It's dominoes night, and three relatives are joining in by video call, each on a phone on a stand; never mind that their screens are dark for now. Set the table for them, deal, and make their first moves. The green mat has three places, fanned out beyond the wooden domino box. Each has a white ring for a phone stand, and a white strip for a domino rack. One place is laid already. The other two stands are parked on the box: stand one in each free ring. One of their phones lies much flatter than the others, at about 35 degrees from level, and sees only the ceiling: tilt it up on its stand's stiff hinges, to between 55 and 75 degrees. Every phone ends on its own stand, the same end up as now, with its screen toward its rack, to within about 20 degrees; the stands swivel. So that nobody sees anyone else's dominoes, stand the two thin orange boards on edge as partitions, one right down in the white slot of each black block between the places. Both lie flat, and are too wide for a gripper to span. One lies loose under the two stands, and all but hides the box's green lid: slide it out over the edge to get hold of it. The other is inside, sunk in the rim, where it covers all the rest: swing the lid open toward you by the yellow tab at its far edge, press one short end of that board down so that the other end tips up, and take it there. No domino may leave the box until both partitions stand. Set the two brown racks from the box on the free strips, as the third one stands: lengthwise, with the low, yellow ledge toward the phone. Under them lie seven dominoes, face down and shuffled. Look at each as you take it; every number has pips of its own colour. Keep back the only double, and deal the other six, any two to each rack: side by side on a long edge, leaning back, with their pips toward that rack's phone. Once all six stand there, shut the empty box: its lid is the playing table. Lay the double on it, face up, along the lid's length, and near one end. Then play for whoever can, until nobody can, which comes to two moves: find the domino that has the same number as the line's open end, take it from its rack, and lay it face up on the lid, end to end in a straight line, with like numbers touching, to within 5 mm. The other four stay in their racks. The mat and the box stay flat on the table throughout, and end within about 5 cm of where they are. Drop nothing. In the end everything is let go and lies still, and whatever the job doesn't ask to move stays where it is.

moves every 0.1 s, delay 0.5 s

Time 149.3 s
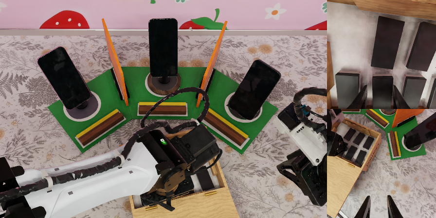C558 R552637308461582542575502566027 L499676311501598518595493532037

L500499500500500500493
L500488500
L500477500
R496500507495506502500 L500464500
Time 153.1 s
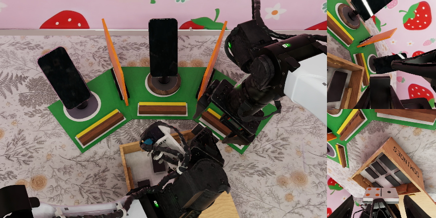C558 R521649332456590503576539447076 L519651331528531591549414514026

R499508495497500499500
R500506496 L500500499500500500504
R500504497
R500502498 L500500500500500500490
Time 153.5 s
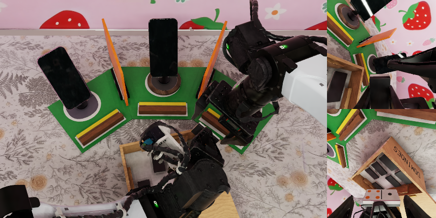C558 R520650332456590502576538447076 L519651331528531591549414514026

hold
L501500500500500500504
hold
R500499500500500500469 L501500500500500500490
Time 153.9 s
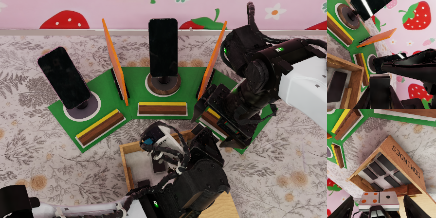C558 R520652331457590500576536446076 L519651331528531591549414514026

R500499500500500500469 L500499500
R500499500500500500484 L500500500500500500504
R501499500500500500493
R501500500500500500493 L500499500500500500490
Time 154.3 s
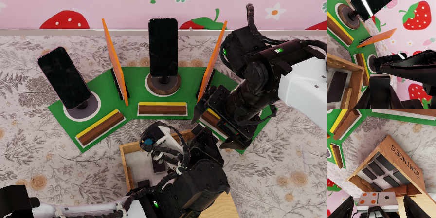C558 R520652331457590500576536446068 L519651331528531591549414514026

R501499500500500500493
L500499500500500500516
L500499500500500500516
L497496489500500500512
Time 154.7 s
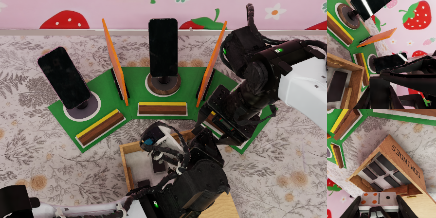C558 R520652331457590500576536446053 L519651330528531591550414514026

L493493478
R505499511504502495490 L487492474496503504500
R511499521507504490490 L481489477491505507500
R516499531511506485490 L476490488487506511500
